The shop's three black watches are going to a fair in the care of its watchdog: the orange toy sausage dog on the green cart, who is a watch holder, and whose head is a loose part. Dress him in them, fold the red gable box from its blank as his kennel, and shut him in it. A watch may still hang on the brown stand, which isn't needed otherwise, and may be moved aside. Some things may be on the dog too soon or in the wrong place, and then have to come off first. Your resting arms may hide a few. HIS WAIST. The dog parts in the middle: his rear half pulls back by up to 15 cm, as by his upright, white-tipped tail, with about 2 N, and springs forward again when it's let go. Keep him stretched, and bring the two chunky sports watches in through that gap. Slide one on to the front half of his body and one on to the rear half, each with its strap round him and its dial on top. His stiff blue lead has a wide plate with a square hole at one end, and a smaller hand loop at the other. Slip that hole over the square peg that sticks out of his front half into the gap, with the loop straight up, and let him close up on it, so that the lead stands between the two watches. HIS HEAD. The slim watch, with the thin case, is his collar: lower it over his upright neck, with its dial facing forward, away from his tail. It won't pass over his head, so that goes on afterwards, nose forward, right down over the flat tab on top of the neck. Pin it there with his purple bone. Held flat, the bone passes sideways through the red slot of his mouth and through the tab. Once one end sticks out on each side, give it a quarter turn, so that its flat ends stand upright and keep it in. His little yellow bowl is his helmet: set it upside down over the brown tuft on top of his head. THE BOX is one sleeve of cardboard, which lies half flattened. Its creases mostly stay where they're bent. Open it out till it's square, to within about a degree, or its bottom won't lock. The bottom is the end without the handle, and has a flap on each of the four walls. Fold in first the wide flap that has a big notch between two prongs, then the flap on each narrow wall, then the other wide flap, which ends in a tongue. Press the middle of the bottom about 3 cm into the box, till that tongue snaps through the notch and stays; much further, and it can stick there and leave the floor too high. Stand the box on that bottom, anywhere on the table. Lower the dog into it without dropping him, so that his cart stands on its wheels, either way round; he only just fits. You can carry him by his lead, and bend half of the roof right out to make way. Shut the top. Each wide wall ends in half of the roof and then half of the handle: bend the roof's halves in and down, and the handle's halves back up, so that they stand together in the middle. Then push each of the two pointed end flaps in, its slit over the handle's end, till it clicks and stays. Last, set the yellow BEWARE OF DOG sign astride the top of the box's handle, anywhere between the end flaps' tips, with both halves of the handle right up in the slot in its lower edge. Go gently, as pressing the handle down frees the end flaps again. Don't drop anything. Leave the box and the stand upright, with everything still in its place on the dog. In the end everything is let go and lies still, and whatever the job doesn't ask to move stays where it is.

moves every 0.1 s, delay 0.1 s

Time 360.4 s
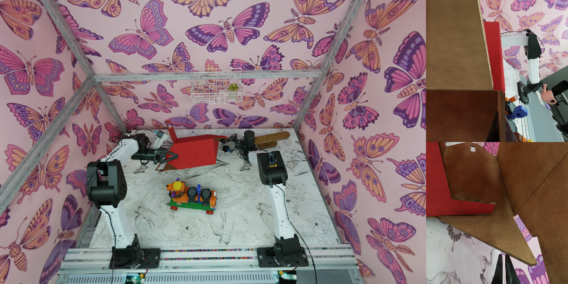C551 R506711425410510543510410543004 L457678369599516500511432428002

L500498500
L500498499
L500498500
L500498500
L500498500
L500498500
L499498500
R495501500498499500500 L499498500
R490502500497498499500 L500498500
R486501497497498499500 L500498499
R485502494496498500500 L500498500
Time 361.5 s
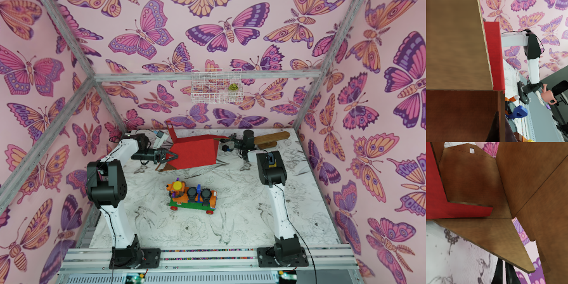C551 R503710425410510542510410543004 L457678369599516500511432428002

R488500490496499500500 L499498500
R491497489497500501500 L500498500
R492494487498501502500 L500498500
R492487487501502503500 L500498500
